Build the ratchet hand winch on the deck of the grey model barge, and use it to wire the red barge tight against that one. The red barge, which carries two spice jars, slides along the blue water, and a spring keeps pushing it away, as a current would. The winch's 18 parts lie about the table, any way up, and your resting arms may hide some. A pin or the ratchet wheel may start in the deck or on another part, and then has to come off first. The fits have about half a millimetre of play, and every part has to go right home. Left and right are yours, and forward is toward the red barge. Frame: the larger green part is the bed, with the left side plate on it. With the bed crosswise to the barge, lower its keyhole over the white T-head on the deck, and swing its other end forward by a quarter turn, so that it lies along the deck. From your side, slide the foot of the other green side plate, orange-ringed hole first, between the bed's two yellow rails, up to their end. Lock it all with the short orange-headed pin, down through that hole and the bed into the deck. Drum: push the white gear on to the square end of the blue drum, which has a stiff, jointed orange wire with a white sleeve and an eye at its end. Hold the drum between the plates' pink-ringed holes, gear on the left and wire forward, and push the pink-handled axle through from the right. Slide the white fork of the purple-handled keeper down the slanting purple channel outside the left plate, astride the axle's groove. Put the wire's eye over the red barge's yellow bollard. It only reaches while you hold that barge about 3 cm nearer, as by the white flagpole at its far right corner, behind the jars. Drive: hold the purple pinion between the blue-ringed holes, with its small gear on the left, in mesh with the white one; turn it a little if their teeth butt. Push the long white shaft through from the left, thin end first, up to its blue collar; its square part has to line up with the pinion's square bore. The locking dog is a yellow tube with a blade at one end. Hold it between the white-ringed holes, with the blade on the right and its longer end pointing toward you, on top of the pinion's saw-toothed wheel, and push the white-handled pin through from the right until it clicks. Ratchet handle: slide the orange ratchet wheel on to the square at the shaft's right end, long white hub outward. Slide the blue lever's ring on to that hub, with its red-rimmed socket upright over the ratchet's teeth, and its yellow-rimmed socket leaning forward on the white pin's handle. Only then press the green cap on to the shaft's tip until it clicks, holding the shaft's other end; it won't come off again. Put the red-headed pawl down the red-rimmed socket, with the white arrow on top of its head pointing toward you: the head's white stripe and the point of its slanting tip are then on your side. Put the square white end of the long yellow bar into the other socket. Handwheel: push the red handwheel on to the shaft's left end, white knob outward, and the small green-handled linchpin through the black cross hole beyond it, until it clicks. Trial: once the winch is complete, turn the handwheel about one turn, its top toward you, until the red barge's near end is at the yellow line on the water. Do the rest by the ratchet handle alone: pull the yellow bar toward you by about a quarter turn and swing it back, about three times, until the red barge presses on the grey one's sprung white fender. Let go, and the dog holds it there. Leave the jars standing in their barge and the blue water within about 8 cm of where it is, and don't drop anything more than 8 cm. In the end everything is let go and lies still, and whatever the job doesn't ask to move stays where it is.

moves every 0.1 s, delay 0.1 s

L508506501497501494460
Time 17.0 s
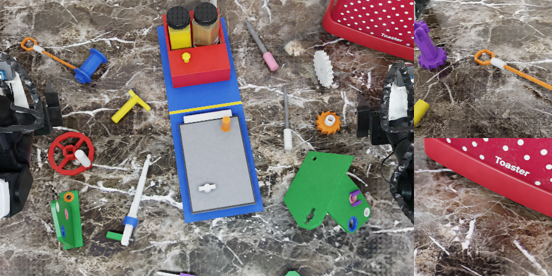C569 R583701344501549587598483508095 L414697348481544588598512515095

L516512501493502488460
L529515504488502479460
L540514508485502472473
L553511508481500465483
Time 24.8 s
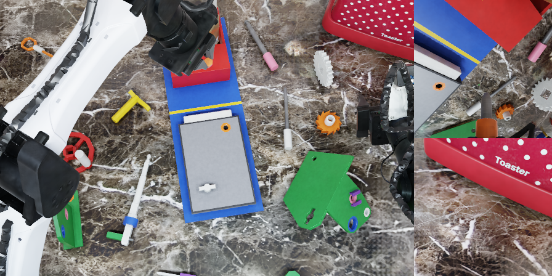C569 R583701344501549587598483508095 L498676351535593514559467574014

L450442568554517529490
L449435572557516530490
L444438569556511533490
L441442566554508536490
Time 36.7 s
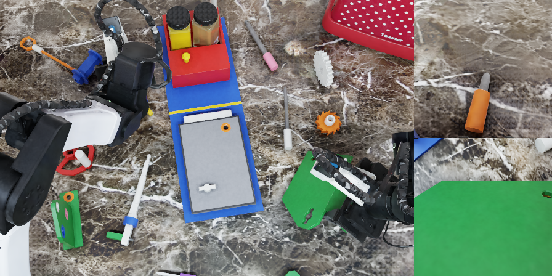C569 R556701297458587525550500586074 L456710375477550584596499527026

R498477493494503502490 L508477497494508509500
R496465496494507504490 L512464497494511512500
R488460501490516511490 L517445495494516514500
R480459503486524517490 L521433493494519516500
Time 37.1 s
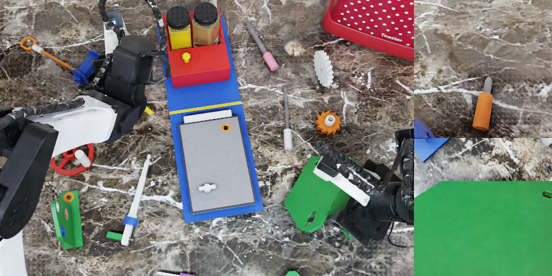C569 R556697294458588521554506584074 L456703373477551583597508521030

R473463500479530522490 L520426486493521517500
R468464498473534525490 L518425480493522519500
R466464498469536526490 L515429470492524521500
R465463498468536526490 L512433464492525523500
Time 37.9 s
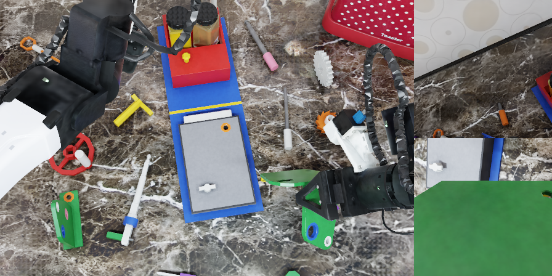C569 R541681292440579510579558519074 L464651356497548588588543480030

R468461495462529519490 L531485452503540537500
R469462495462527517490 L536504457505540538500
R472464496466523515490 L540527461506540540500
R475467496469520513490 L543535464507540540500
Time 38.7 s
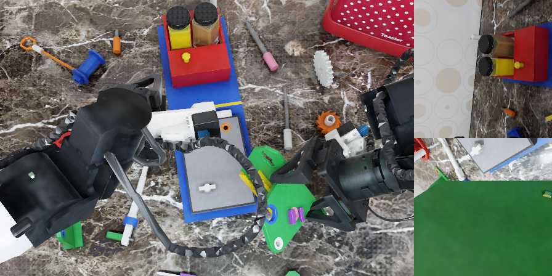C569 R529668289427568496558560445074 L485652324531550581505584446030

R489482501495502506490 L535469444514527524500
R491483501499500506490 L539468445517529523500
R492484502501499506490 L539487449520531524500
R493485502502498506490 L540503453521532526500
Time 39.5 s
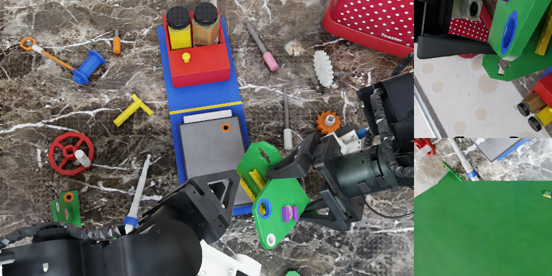C569 R527665289424565495554558439074 L508646289559546566444582493030

R498497500 L521514481510514509500
L517511486507510506500
L514507492504506503500
L511506495502503502500
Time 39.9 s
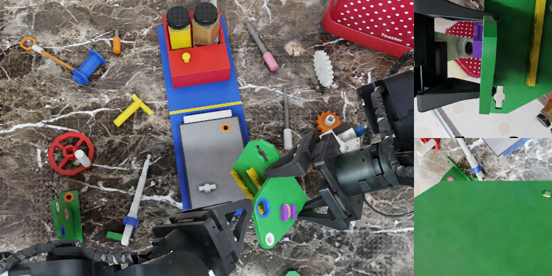C569 R526664289423563494553560440074 L511650282564546562436576510030

L510505498
L510505498
L510505499
L509504499
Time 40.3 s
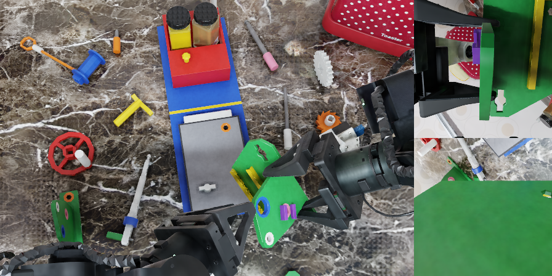C569 R526664289423563494553560440074 L512651282564546562435575511030

L508502499
L505499499
L503498499
L502498499
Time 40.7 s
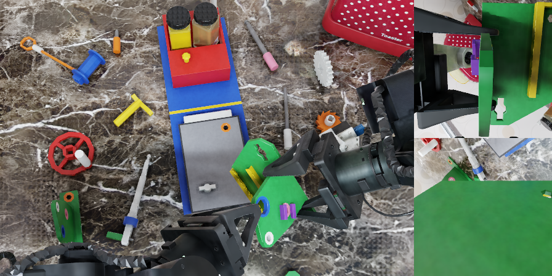C569 R526663289423563495553560440074 L514652282564546562434575512030

L501498499
hold
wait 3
L504501503500502500500
L507502507501502501500
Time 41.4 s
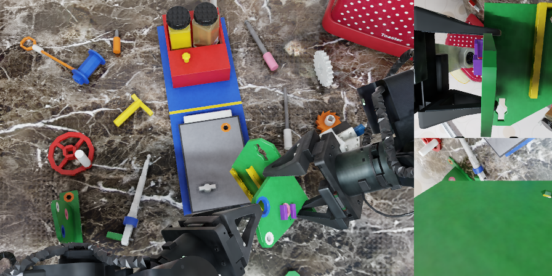C569 R526663289422563495553560440074 L514652282564546562435575512030

L510504510
L511504513
L511503512
L511501512
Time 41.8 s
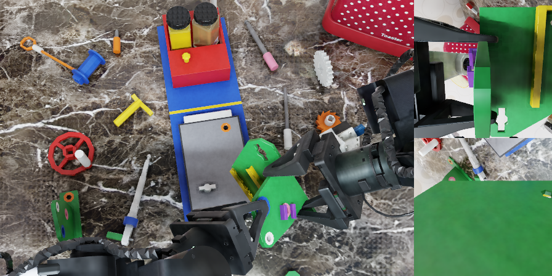C569 R526663289422563495553560440074 L517655284564547561433573513030

L512501511
L512501511
L511501511
L510501511
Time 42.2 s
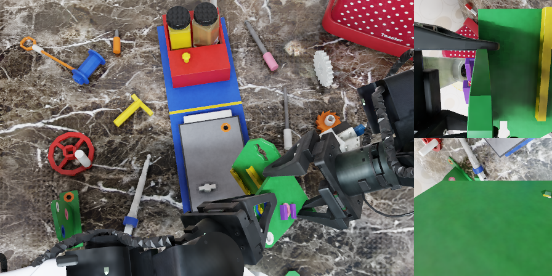C569 R526663289422563495553560440074 L520657287564547561433573513030

L508501510
L507501509
L504499506
L502499505
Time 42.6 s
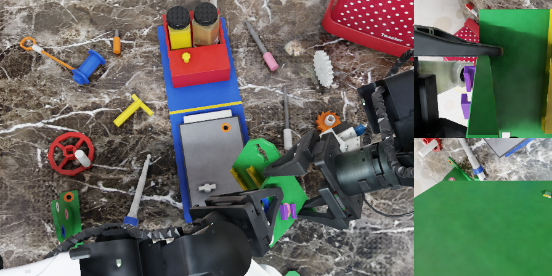C569 R526663289423563495553560440074 L522658289564547561433573514030

L501499504
L500500504
L500500503
L500501503
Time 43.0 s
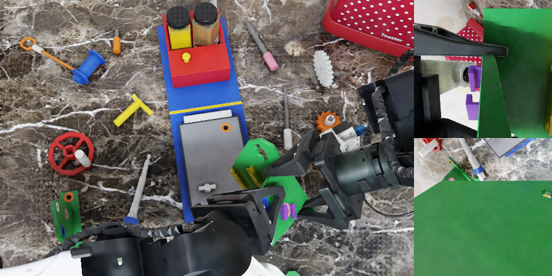C569 R526663289423563495553560440074 L523658289565546561434574514030

L500501503
L499501502
hold
hold
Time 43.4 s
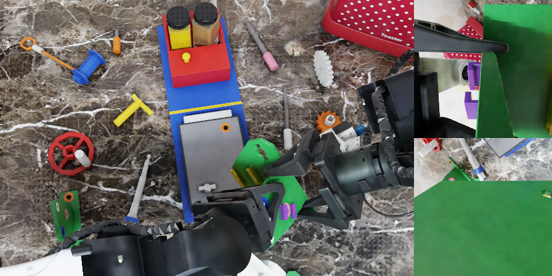C569 R526663289423563495553560440074 L523658290565546561434574514030

hold
L500501500500500501470
L500501500500500501470
L500501500500499501488
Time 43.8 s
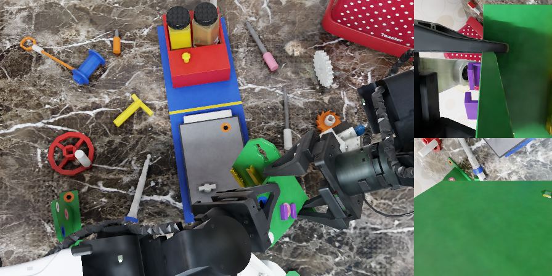C569 R526663289423563495553560440074 L523658290565546561434574514009

L500500500500499501494
L500500500500499501494
L500501499499500501494
hold
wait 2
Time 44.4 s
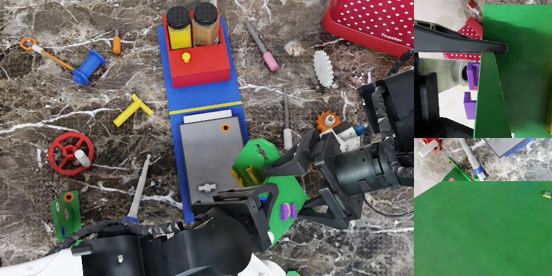C569 R526663289423563495553560440074 L523658290564546561434574514007

hold
hold
R500501500500499500522
R500501500500499500522
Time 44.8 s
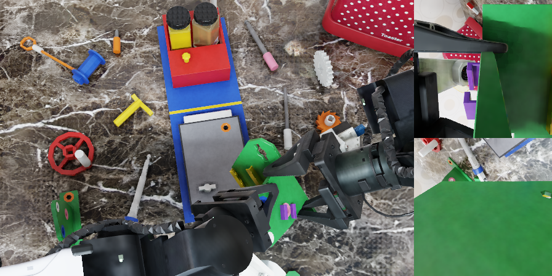C569 R526663289423563495553560440074 L523658290564547561434574513007

R502500500499500500519
R504499500 L500495501
R507497499 L501491501501500496494
R510494497498499499500 L501491501501500496494
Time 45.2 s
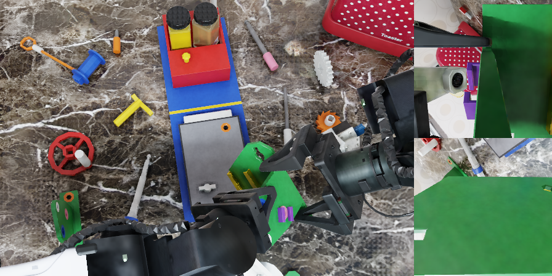C569 R526663289423563495553560441094 L522660290563550560431571513007

R514489498 L501491500501500496494
R516484499 L501491500501500496494
R515485500499500501500 L501492500501500496494
R513488500 L500493501501499497494
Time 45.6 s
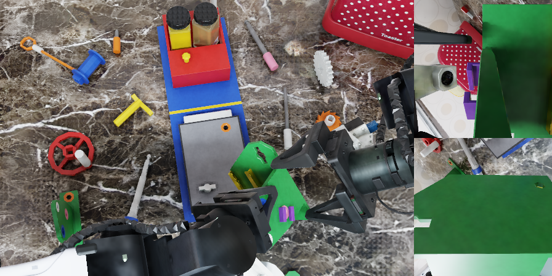C569 R530660290423564496553561441094 L523660290563549560432572513007

R508492500 L500495500
R504494501498500501500
R501496500
R501497500 L498501502
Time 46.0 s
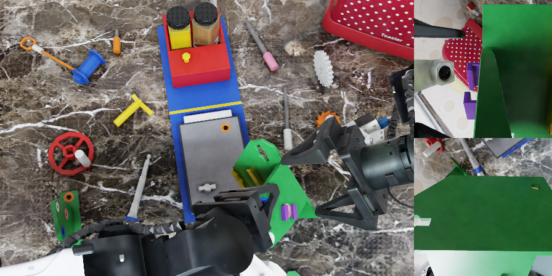C569 R533659290423564496554561441094 L523658290564547560434574513007

R501497500 L498501502
R501497500 L499501501
R501497500
R501497501
R500498501
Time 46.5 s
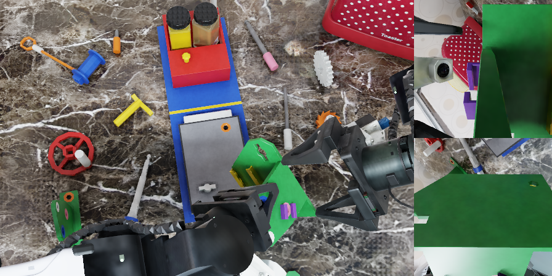C569 R533658290423563496553561441094 L523658290564547561434574513007

hold
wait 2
L499504500498501501494
L498507501496501501494
L495514505490499502494
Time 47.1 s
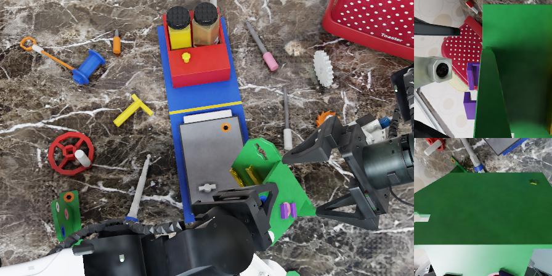C569 R533658290422563495553560440094 L523658290564547561434574512007

L492521509484498504494
L492520507486498505494
L497514502490500504494
L502509496493502503494
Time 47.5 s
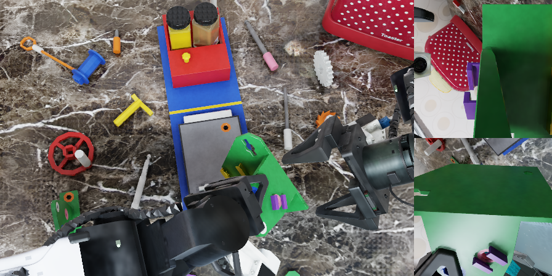C569 R533658290422563495553560440094 L519661294560553560433574502007

L504508496495502502494
L504506496496502502494
L504506497497502502494
L503505498498502502494
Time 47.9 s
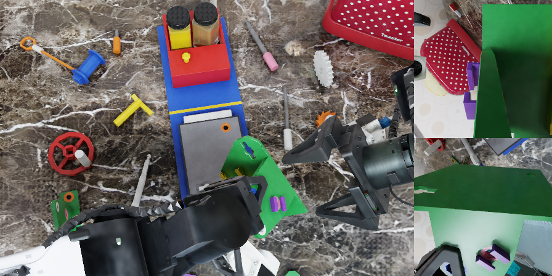C569 R533658290422563495553560440094 L519662293560555557432574500007

L502503498
hold
hold
hold
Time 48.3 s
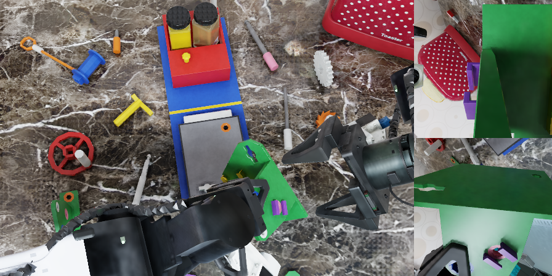C569 R533658290422563495553560440094 L520663293560557556431573500007

L491511510489495502494
L483521520478490504494
L470529529466483504494
L461534528459479504494
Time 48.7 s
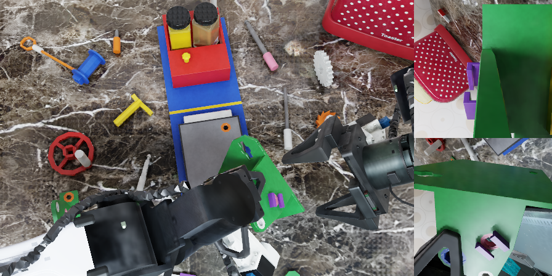C569 R533658290422563495553560440094 L518665298556564553431571487007

L456533519455476504494
L455529511452475503494
L456516504452473502494
L456506500452472501494
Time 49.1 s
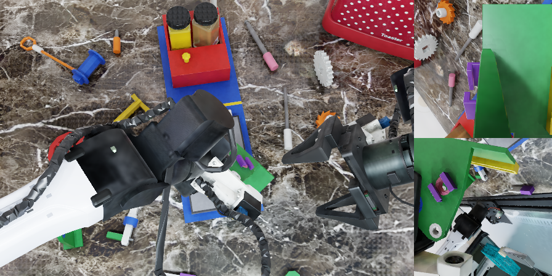C569 R533658290422563495553560440094 L505672311542582538441557443007

L461489496456473500494
L465477493459475500494
L473468489466479500494
L478464487470483500494
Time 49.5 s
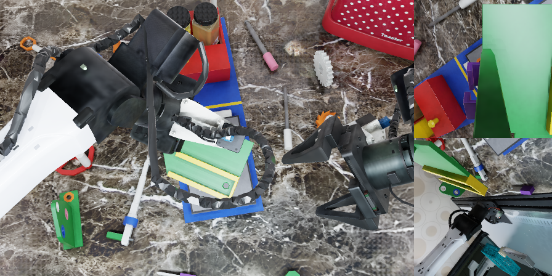C569 R533658290422563495553560440094 L495664319537590520466534412007

L481474490470481499494
L482483497469478497494
L486513508466473496494
L493535516464470495494
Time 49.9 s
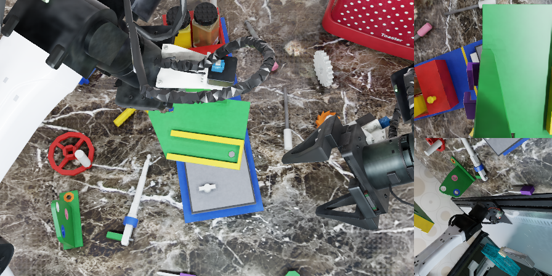C569 R533658290422563495553560440094 L491651325540591512488519403007

L512558505466476497494
L531568495470482498494
L541567476477490500494
L546562464482496500494
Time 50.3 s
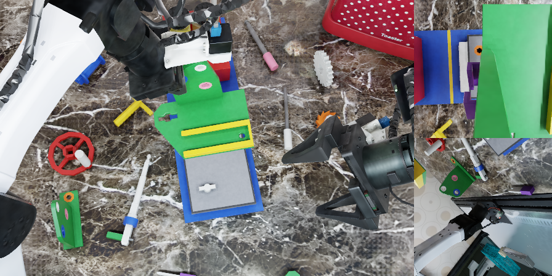C569 R533658290422563495553560440094 L492667330539592497514491401007

L539553461486499500494
L531546463489499500494
L520539473492499500494
L512535479493500500494
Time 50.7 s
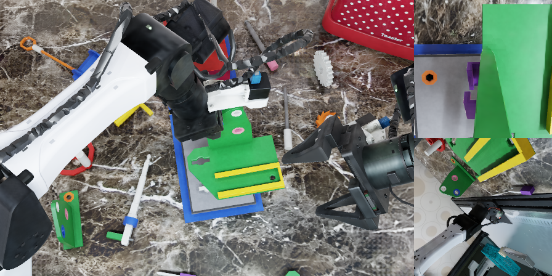C569 R533658290422563495553560440094 L504684318536592487515480403007

L503528485494500500494
L499525486493500501494
L497519487493501501494
L496513488494501501494
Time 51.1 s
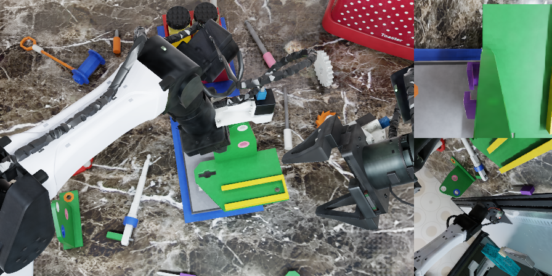C569 R533658290422563495553560440094 L506691316536592486516479403007

L496511488494501501494
L495511486493501501494
L495511486493501502494
L495510486493501502494
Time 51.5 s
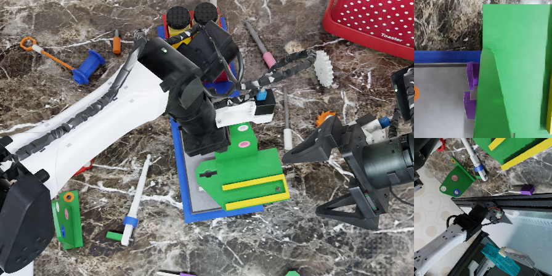C569 R533658290422563495553560440094 L506692316536592486516479403007

L496507488494501501494
L497505490495501501494
L497503493496501501494
L498502495
